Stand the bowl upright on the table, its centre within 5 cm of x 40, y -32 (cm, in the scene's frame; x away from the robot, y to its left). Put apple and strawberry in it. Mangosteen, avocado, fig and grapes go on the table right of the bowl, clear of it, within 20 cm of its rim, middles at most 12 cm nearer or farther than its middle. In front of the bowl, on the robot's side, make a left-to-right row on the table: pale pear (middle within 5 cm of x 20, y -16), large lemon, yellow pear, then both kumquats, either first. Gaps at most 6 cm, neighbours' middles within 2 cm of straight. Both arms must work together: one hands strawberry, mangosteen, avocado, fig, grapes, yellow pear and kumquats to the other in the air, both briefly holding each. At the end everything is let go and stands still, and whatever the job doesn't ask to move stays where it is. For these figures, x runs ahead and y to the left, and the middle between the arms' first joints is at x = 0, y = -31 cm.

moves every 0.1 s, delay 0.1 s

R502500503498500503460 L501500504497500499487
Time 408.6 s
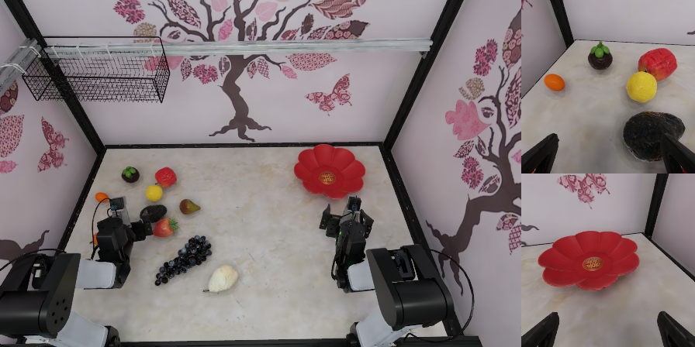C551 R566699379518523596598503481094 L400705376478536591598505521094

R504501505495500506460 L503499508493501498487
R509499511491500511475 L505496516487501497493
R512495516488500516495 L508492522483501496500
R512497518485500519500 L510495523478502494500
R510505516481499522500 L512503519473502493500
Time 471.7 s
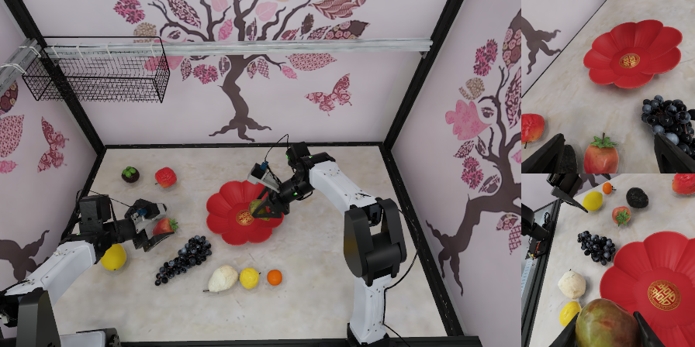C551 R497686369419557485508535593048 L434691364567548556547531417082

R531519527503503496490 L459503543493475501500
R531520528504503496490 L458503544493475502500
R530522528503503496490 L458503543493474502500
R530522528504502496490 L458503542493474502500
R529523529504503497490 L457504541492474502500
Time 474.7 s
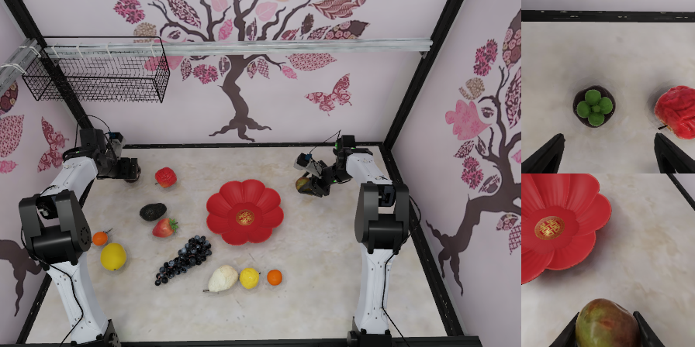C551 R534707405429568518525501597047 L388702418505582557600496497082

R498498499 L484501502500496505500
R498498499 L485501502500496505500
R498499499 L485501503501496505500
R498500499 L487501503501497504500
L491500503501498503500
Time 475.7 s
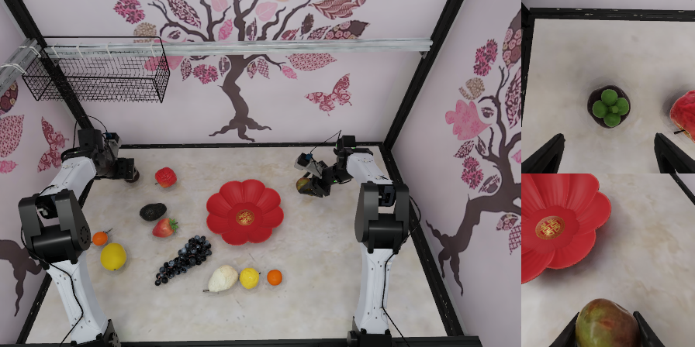C551 R534707405429568517526502597047 L383702418499582557600500502082

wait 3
R496508501500499501490 L501508503
R492516502 L501516506
R491527502 L501527511
R490534501 L501534513
R491535499 L502535517
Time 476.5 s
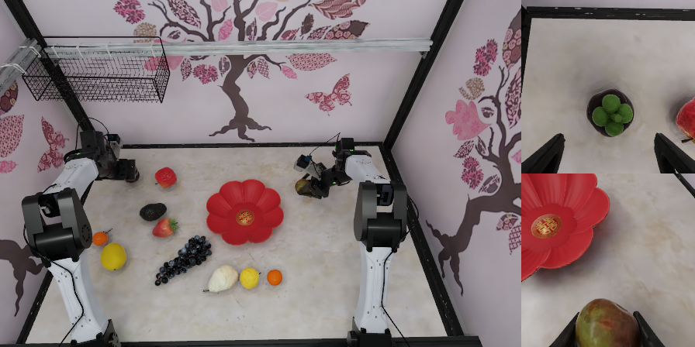C551 R533712406428567517526504597047 L383709421499582557600500502082

R493532499 L503531520
R496519500 L502524521
R498510501 L503519519
R498504500 L503511512
R498503499 L503505507
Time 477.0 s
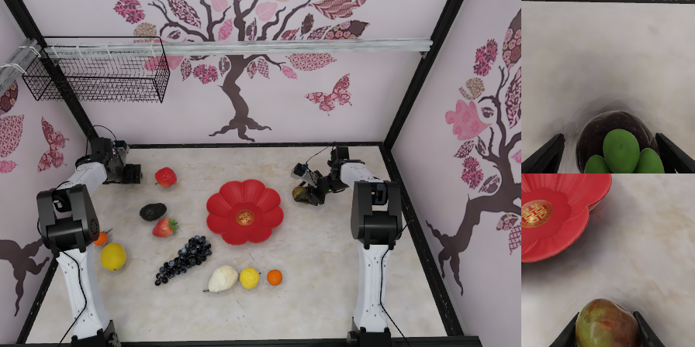C551 R532719406428567516525504597047 L382719427499582557600500502082

R498502498501500500515 L503501502
R498502497500500500515 L503500502
R498501497500500500513 L503499500500501500460
R498499498 L503498498500501500460
R502493496500499501500 L503498498500500500467
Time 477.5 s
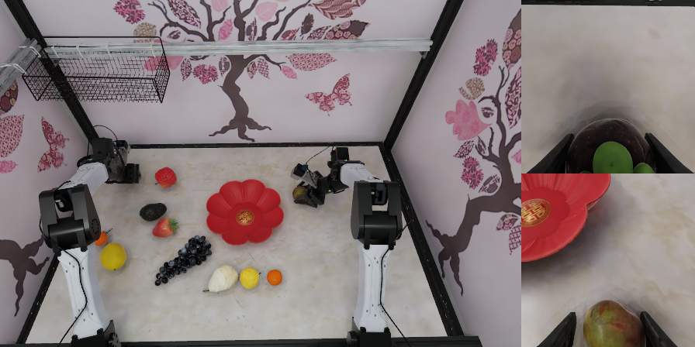C551 R532720406428567517526503597061 L382720428499582557600501501062

R507488495500499502500 L503498498500500500471
R513479494501499504500 L503487496498501497472
R517471493502499505500 L504476495497502495472
R512465491503499507521 L510463490496503491490
R502461488504499508521 L516458485494504488490
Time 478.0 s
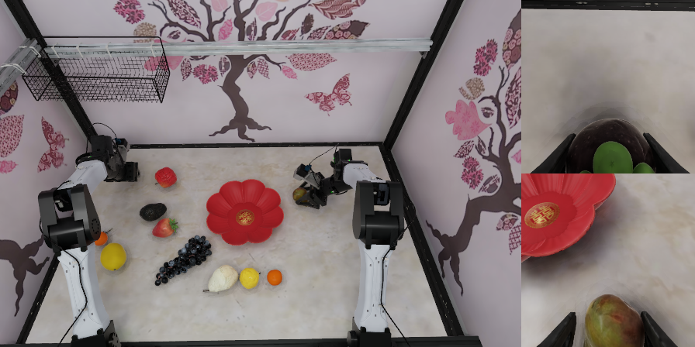C551 R534719404425565515525508596066 L383716428500582557600499500060

R493460488506498508511 L516465479493504488490
R485462484506498508500 L523466473493503487490
R479467484505498509500 L530467468493503487490
R473470482505498510500 L537467466494503486490
R470470483505498510500 L543470465494503486490
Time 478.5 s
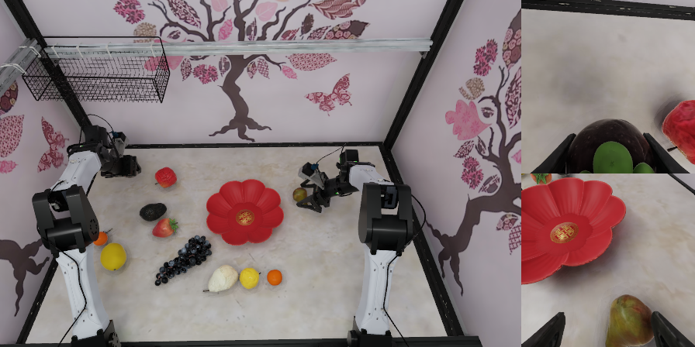C551 R532711399419557515524509597082 L388707423512585551599487498060

R469470484505499510500 L547476464494504486490
R470469486506500511500 L549482465493504487490
R471469487506500511500 L548484464493503487490
R471469487507500511500 L546483465494503487490
R471469489507500510500 L545482465495502487490
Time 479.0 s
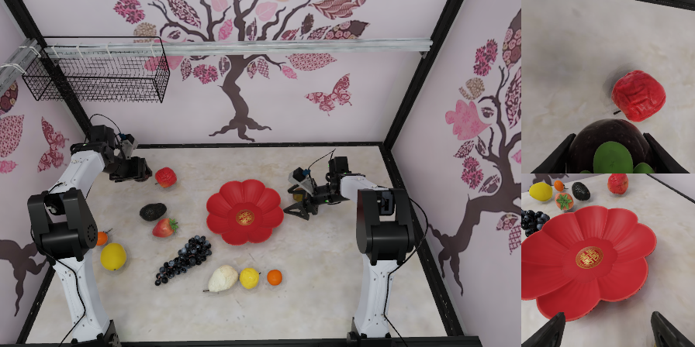C551 R521707390412546513522513597082 L403702413525586544596474495060

R471469488507500510500 L544481466495502487490
R471469489507500511500 L544481466495502487490
R471469488507501511500 L544482467495503488490
R471469488507501511500 L544483465495503488490
R471468489508501511500 L544483465495502487490
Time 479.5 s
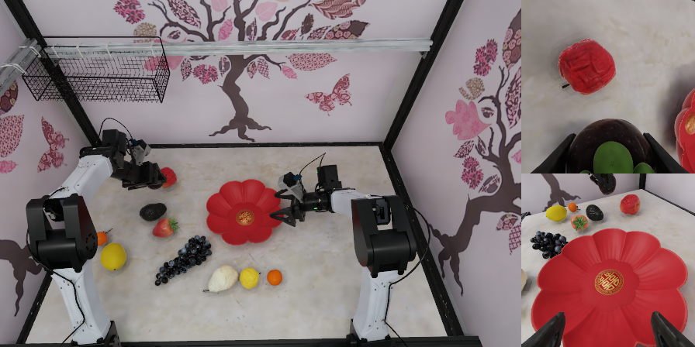C551 R508702382407535513519516597082 L420699403538585538592462494060

R471466490508501511500 L543483464495502487490
R472466491508501511500 L542482466495502487490
R472466490509501512500 L542482468495502487490
R472466490509502512500 L543483468495502487490
R475466490509502511500 L543484467495502487490
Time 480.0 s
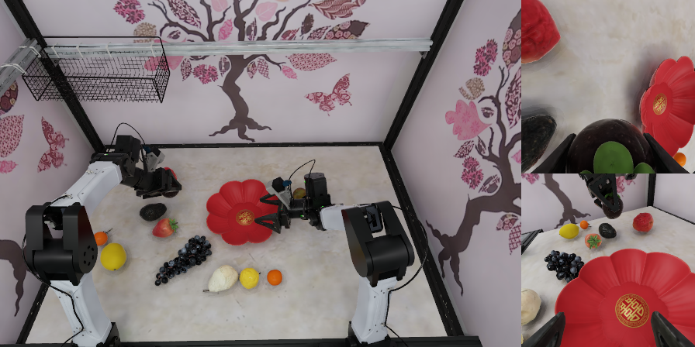C551 R498698376404525511516519597082 L433696393548582532587451494060

R477465493509503510500 L542483466495502487490
R481466497510504509500 L541483467495502487490
R483468498509505509500 L541482467496502487490
R485471498509506508500 L540483468496502487490
R487474498508506508500 L539484468495502488490
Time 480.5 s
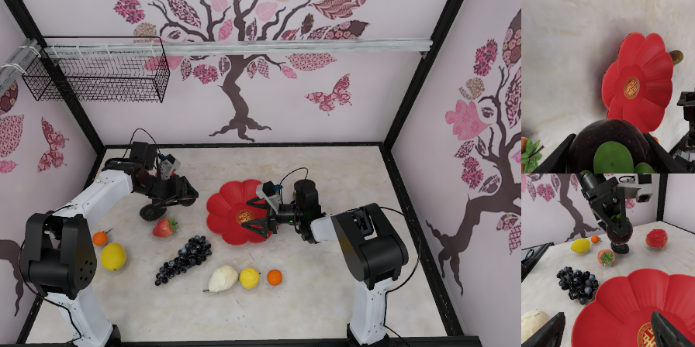C551 R488693370402515509512519597082 L449693383558577525580441495060

R489476499508506507500 L534485472496502489490
R490478501507506506500 L530486474496501489490
R494482503507506505500 L519488480497501492490
R495484503506505504500 L517488482497501492490
R496486502506505504500 L516489483498501493490
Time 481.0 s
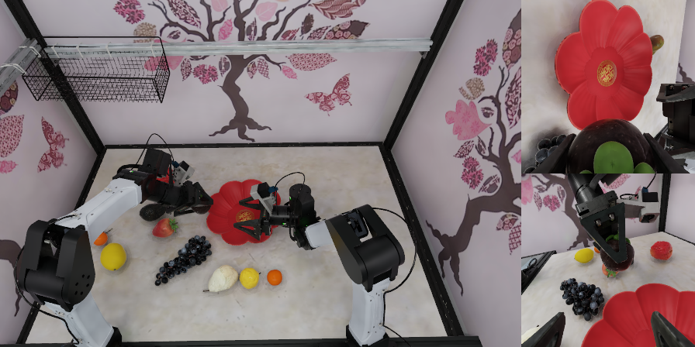C551 R484689368401509510511517598082 L460691376566572521575433496060

R497488502505505503500 L513490483498501494490
R496489501505505503500 L513490482498501494490
R496490502504505503500 L512489484498501495490
R497490502504505503500 L510490484498501495490
R497490502504505503500 L510491485498502495490
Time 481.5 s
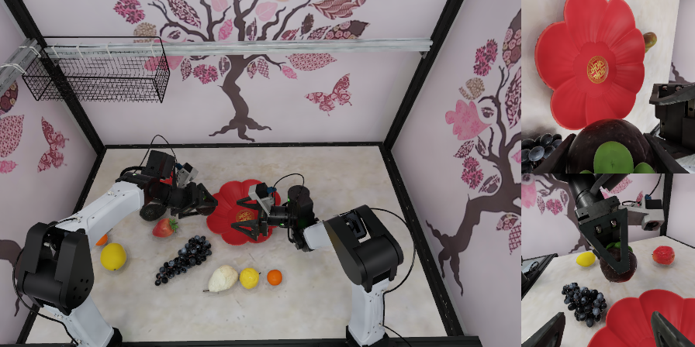C551 R482687367401507510511517598082 L464690374568570520572431498060

R497492502504505503500 L510491484498502495490
R497492502504505503500 L508492485499502496490
R498493503504505502500 L508492484499502496490
R500495504504506502500 L508491484499502496490
R501496505504506501500 L507491485499502496490
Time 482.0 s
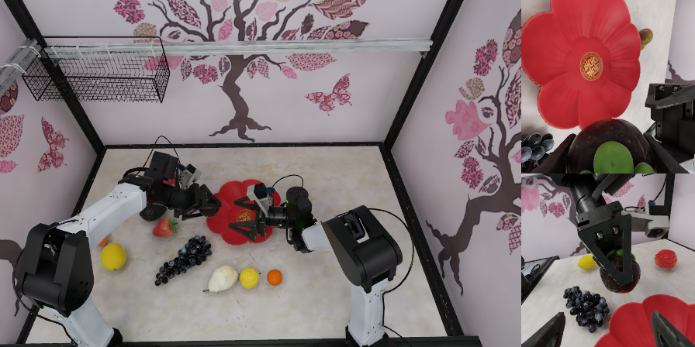C551 R481686366401505510510516598082 L467689372570569519570429498060

R501496505504505501500 L505492487499501496490
R501495505504505501500 L503493488499501497490
R500495504503504501500 L502493488499501497490
R500496502503503501500 L502493489499502497490
R500496501502502501500 L502493489500502497490
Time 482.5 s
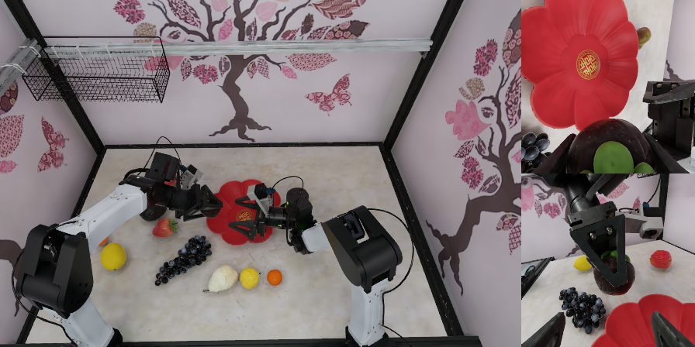C551 R481686367401504513514515598082 L468689371571568519570428498060

R501496501 L502494490
R501497500 L501497493
R500497500 L501499497
R500497500
R500497500
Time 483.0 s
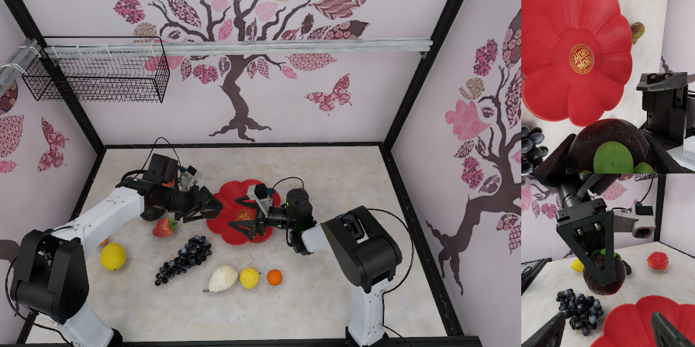C551 R481686367401504515515514598082 L468687369573566518568426497060

R500497500
R500498500
R500498500
R500498500
R500498500
R500498500
R500498500
R493497501
R485498502
R474498504501500499500
R468499507
R466504509
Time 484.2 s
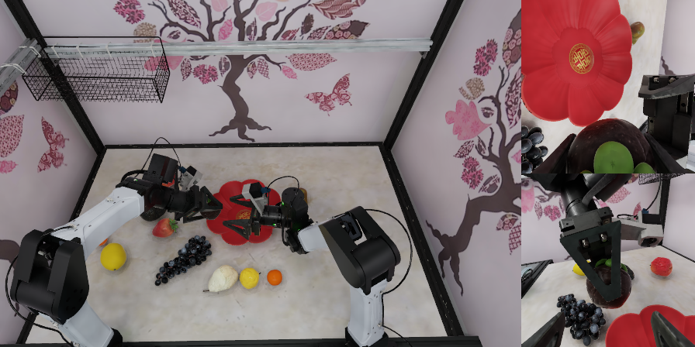C551 R476682367401502513513512598082 L468687369573566518568426497060

R467512511498502497500
R472518511496502496500
R476519511496503496500
R485517509497503496500
R492516507498502497500
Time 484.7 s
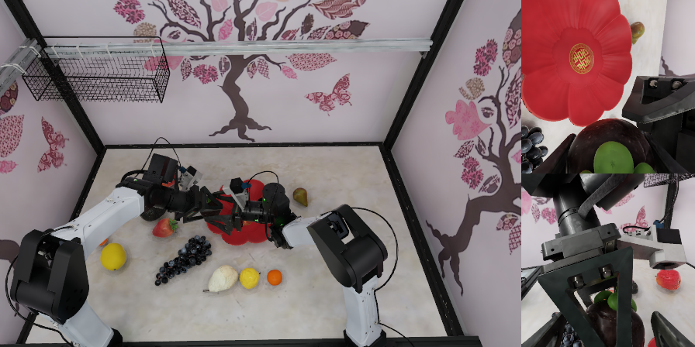C551 R465680368401502513513511599082 L468687369573566518568426497060

R496516506498502497500
R497516506498502497500
R498516505498501497460
R500515505499501497460
R500513503499501498468
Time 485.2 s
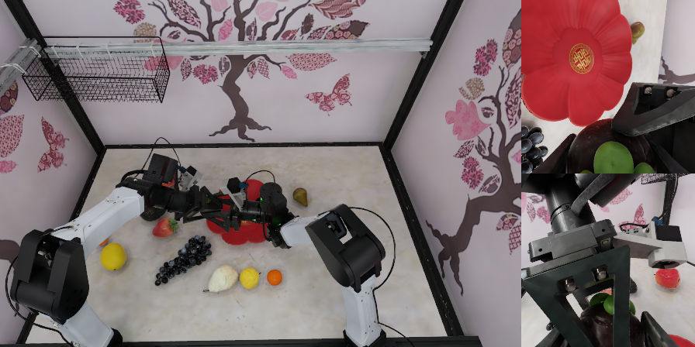C551 R464681369401503514514512598060 L468687369573566518568426497060

R501511503499501498476
R501511503499501498476
R501511503499501498476
R501511503
R501511503
R501510502 L501499500499500500520
R501510502 L501498500499500500520
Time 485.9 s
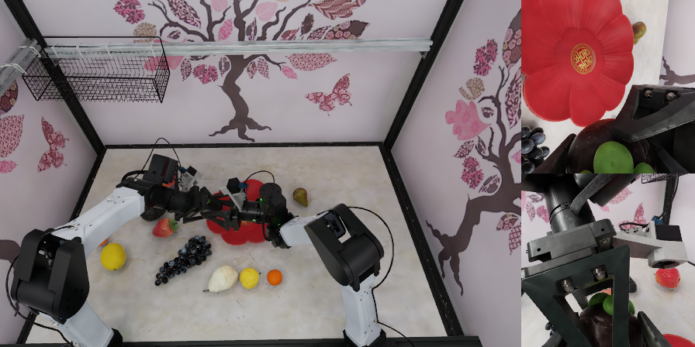C551 R463682369401503514514512598056 L468688369572567517568427497060

R500508501 L501497499500500500517
L501497500
R508502501500499499490 L493489499501499501500
R517508503500499496490 L485482497500499504500
R527509504501497493490 L473478495501498507500
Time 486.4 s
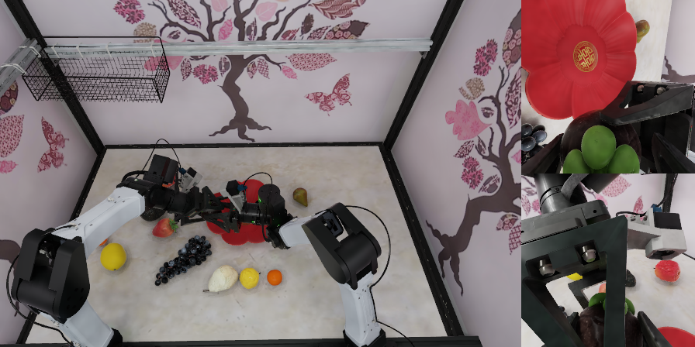C551 R464686370401506515515512598056 L468688368572568516569428499078

R537507505501496491490 L462476495502498510500
R536497502501494492490 L453485494502498512487
R532486497503493494490 L450494492501498514487
R531480494503492494490 L450503491501499515492
R533479496503491493490 L450506490501499516500
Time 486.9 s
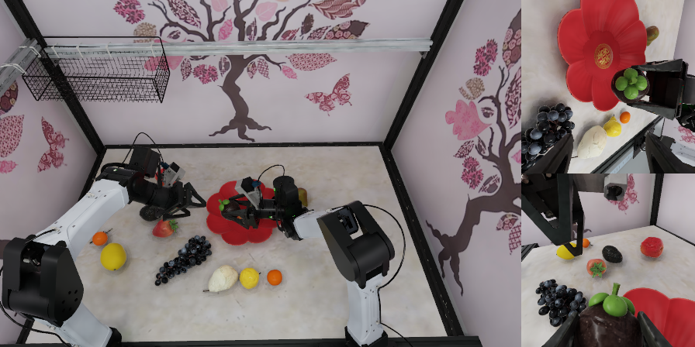C551 R477692375403520515518512598056 L455683367564575518576435502066

R538480499503491492490 L450505491502499516500
R540481500504491492490 L450505492502499515500
R541486497502491491490 L450506492502500515500
R540490494501490491490 L450508492501500515500
R540492493501490491490 L451509491501500516500
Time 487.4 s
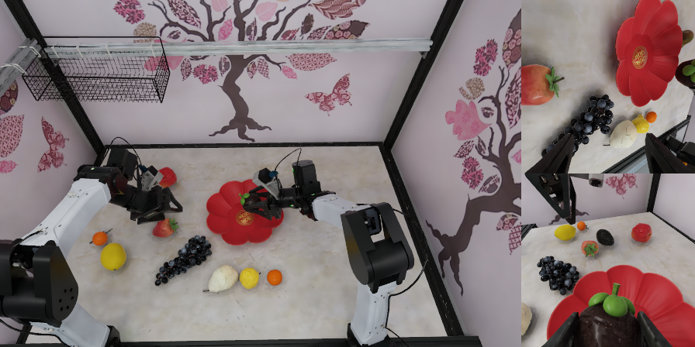C551 R493690380406533512516508598056 L437687366551584519584447506065

R540494492500490492490 L451509490500500516500
R539500491499490492490 L451510490500500516500
R538507491497491492490 L451511489499500516500
R538513490496491492490 L451512489499500516500
R538514492496492492490 L451513488498500516500
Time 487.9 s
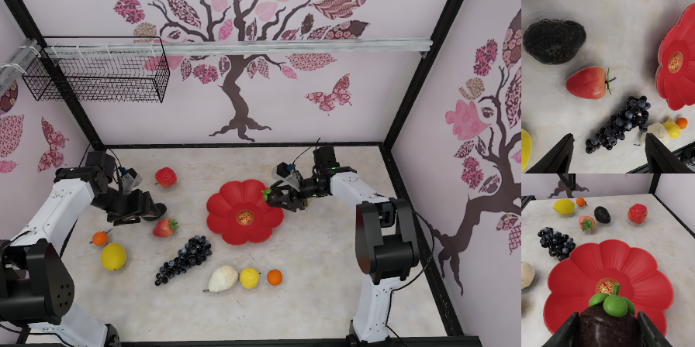C551 R510690383412546508510502600056 L420690365537590521592461508065

R538513494497493492490 L450514488498499515500
R538512495497494492490 L450515487497499515500
R535512494497494492490 L451516488497499515500
R532512495497495492490 L451516489497500515500
R528511495497495494490 L453516490497500515500
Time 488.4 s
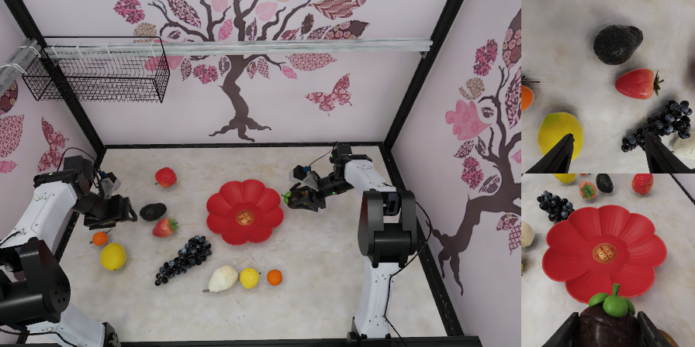C551 R525697386418558503504501600056 L402694363522595522596475511065

R524510495497496495490 L454517491497500515500
R520507495497497496490 L458517491496500513500
R517505495497498497490 L462516492496500512500
R510501495497499499490 L473513493496500509500
R509500496497499500490 L477512493497500508500
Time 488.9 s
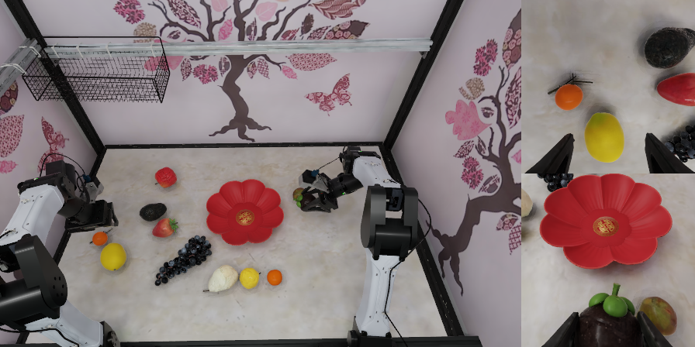C551 R535703387424565500500500600056 L388697362509597522598488513065

R508500497496499500490 L479511493497500507500
R506499497496500501490 L481511492497500506500
R506499496496500501490 L481510493497500506500
R505499495496501501490 L483510493496500505500
R504498496496501501490 L485510493496499505500
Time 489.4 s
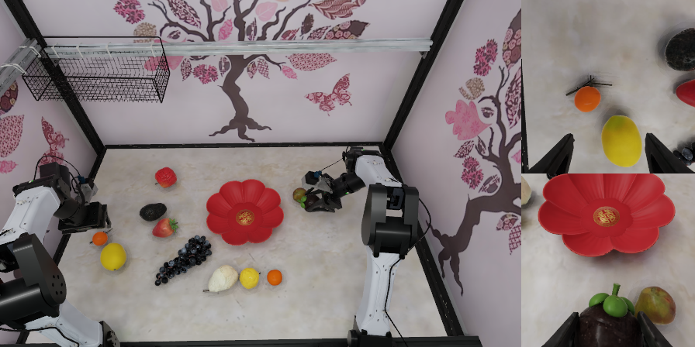C551 R538705387426568499498500600056 L382698362503598522599494513065

R505498497496501501490 L485510493496499505500
R505498497496501501490 L485508493497499505500
R504498497496501502490 L486508493497499504500
R502497496496501502490 L486509493497499504500
R500496495496501503490 L487510493496500504500
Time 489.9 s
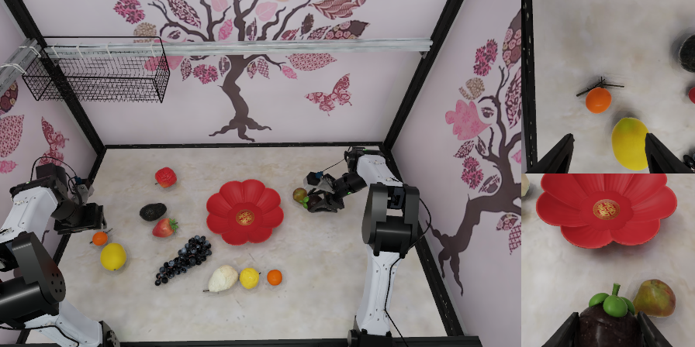C551 R540706387428569498497500600056 L379699362500598522599497514065

R499495495496501503490 L489510493496500503500
R499494495496501503490 L491509492496500503500
R499494496496502503490 L493507493497499502500
R499495497497502503490 L494507493497499502500
R499496498498502503490 L494506493497499502500
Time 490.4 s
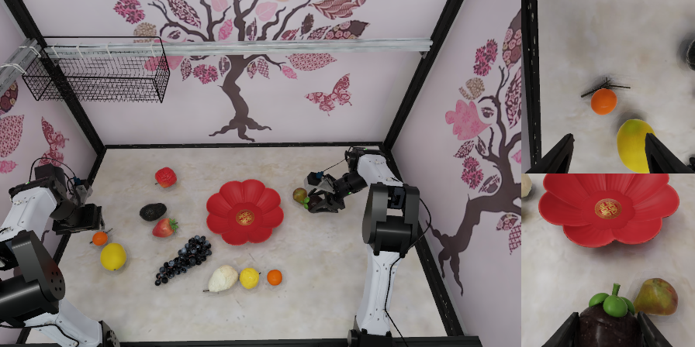C551 R540706387428569497497501600056 L377700362498598521599499514065

R498496498499501503490 L494507492497499502500
R497496499 L495505493497499502500
R497497499 L497504496
R498498500 L499501499
hold
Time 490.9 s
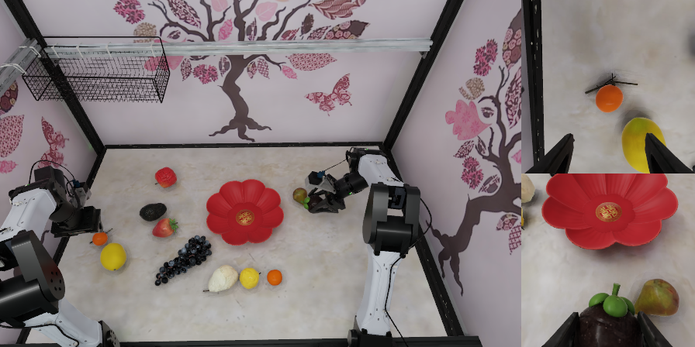C551 R540705386426568497498502600056 L376701360496598519599501515065

hold
hold
hold
R493507500 L501509501500501499500
R485515501 L501518503
R482527502500501499490 L500529505501502499500
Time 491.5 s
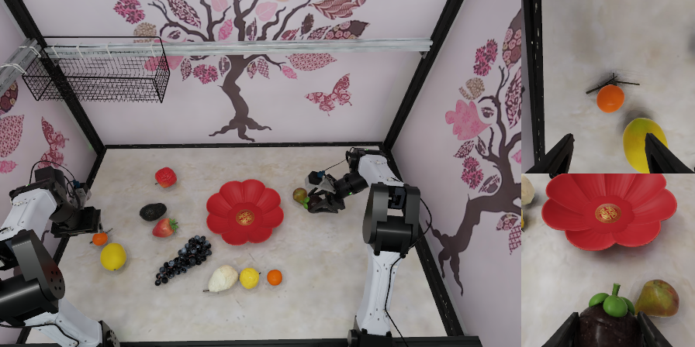C551 R540706386426567497499503600056 L376703360496598518599501515065

R480534504 L500535508
R485535505 L499535512503502499500
R491534507 L498534515504502500500
R497525507 L498526516505501500500
R498515506 L499521514505501500500
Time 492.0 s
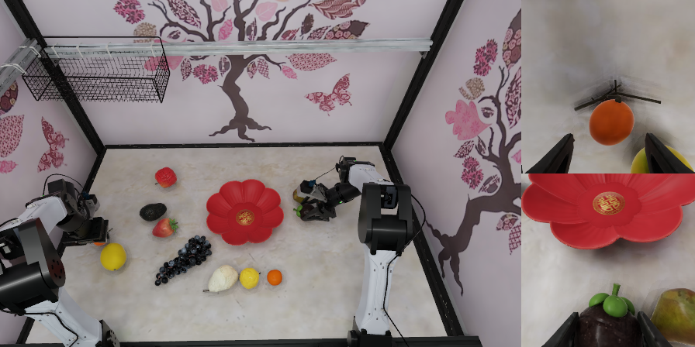C551 R535716386426567497500505600056 L376718360498599515599500513065

R498512505 L500510512505501500500
R499512503 L501503510504501500500
R499511502501499498515 L502499507503501499500
R499510501501499498515 L503499506
R499510501500499498513 L503499505502501499460
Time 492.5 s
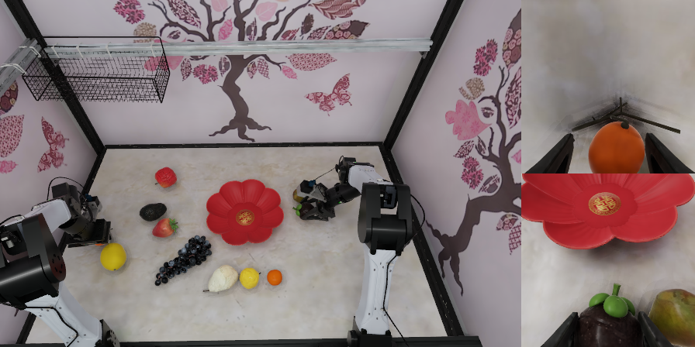C551 R535717387425566499501503600063 L375722362497598517599501513065

R499506499 L503499505502501499460
R505495499498499498500 L502499503502500499467
R511486500497499498500 L502499502501500499477
R516477498495500498500 L502488501503503500477
R518470496493500498500 L501477500505507500477
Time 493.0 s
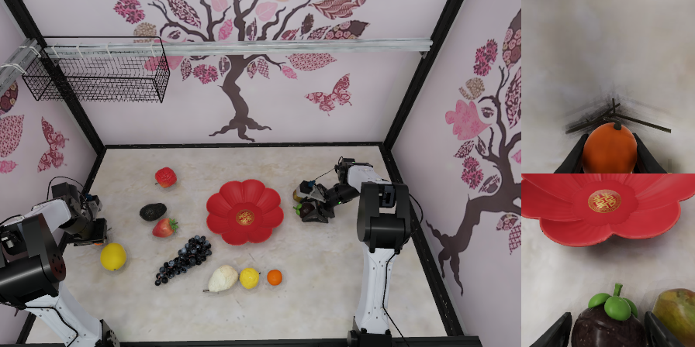C551 R535717387425566497500505600070 L375722363498598519599500513037

R509470487490501497500 L506463498508512501490
R497472480487501497500 L512451496512515502490
R490479477488500497500 L511454496512514503490
R483474477489501497500 L521464491511515502490
R477470477490501497500 L530475488510516501490
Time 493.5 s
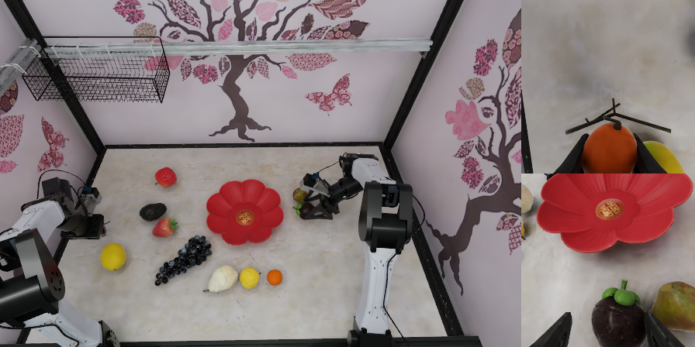C551 R536711385425566491502517599070 L378709363499595531600501499037

R472467474490502497500 L539480485510517501490
R471467474489502497500 L543478489513518502490
R471469474489503497500 L542479493514517503490
R471471475489503498500 L541481494515516503490
R471471474489503498500 L541483495515515502490
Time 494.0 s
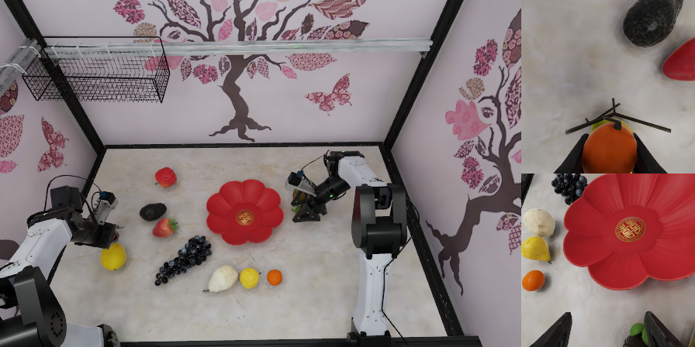C551 R524704377427566482504529595070 L394704357506591541597504477037

R470470475489503498500 L541483495515515502490
R470469475489504499500 L540483495515515502490
R470468475489504500500 L540483495515514502490
R470468475489505500500 L540483495515514502490
R469468475490504500500 L540483495515514502490
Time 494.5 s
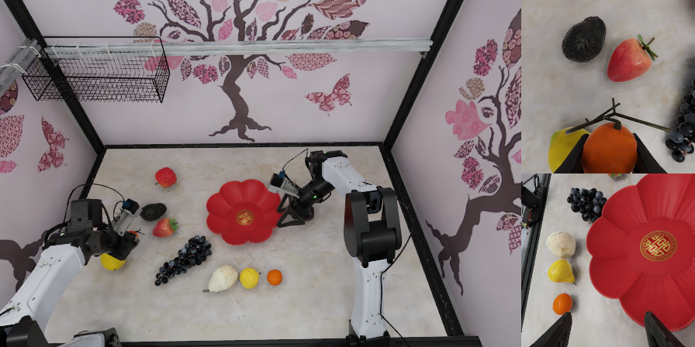C551 R512699369428565474507543590070 L411700352514585551590511457037

R469468475490504500500 L539484496515513502490
R468468475490504501500 L537484496515511502490
R469468476490505501500 L537484496515510502490
R469468476490505501500 L536483496515509501490
R469468478491504501500 L535482497515509501490
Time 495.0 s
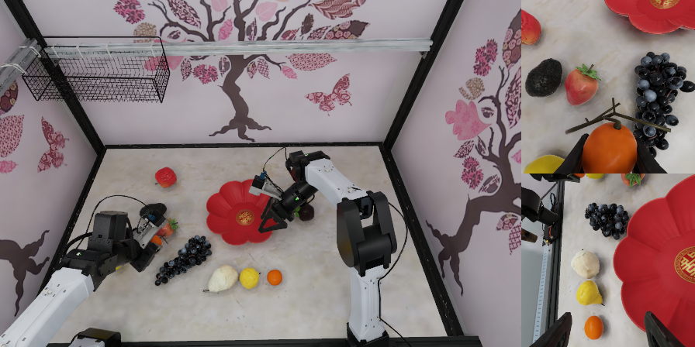C551 R500693360429562467511556582070 L430697347526577558577520439036

R469468479491504502500 L535482498516508501490
R472469482493504502500 L535482498516508501490
R473468485495504503500 L535482498516508500490
R476467487497504503500 L534480500516508499490
R478467489498503504500 L534479500516507499490
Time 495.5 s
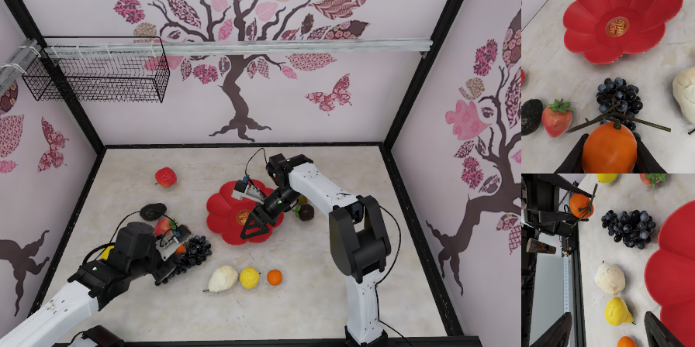C551 R489689352429559460515567572070 L447694342537570561562531427036

R481469491499503504500 L531480501516506498490
R483470493500502504500 L527481503514505498490
R488472496502502504500 L515486506511501498490
R489472497503501505500 L512486507510500498490
R489472497503501505500 L513485505510501498490
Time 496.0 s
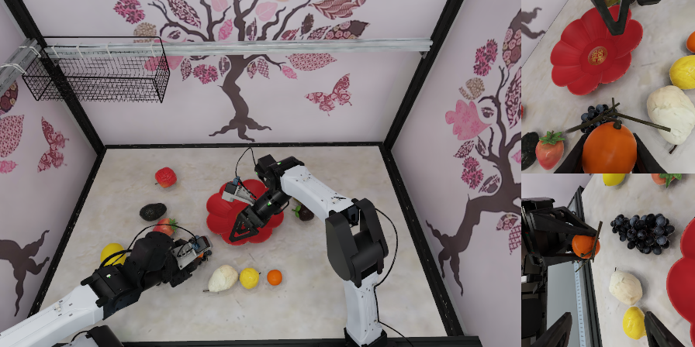C551 R483687348429557458518573566070 L459692339545563563551539424036

R490473497504500505500 L511487504509501498490
R490473497504500505500 L511487504508501498490
R491474497505500506500 L509487505508500498490
R492474498505500506500 L508488505507500498490
R492474498505500506500 L508487505507500497490
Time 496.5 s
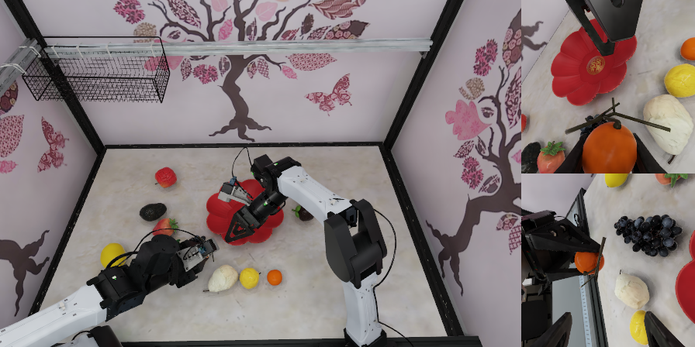C551 R481685347429556457519574564070 L464691338548561563547543423036

R492474497505500505500 L508486505508500497490
R492474497505500505500 L507487505507500497490
R494474498506499506500 L507487505507500497490
R495475499506499506500 L507488505507500498490
R496475500507499506500 L506488505506500498490
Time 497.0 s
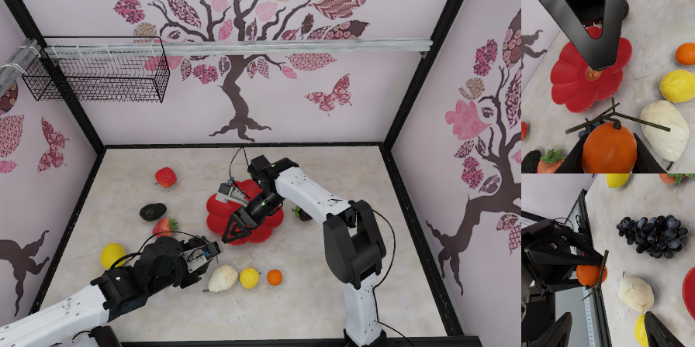C551 R479685346429555456520576562070 L467690338550559564545545423036

R496475500507499506500 L503488505506499497490
R496475500507499506500 L501487506505498497490
R497478500506499505500 L501487506505498497490
R498486500504500504500 L500487506505498497490
R499496500 L500488506505498497490
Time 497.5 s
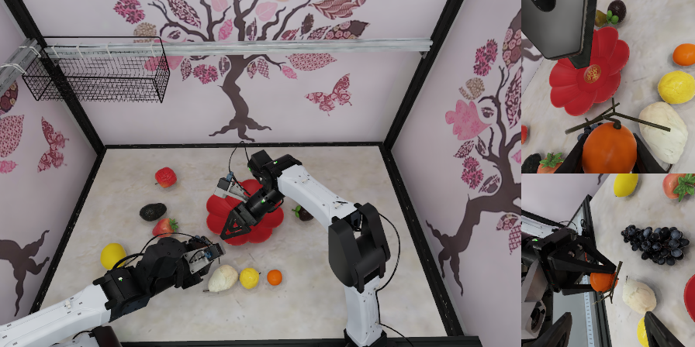C551 R478679346426554459516573567070 L468690337550559564543546423036

R500503500 L500488505504498497490
R500506499 L501490504504498497490
R501506499 L500492502502499498490
R501506499 L500495501
R501505499 L500498500
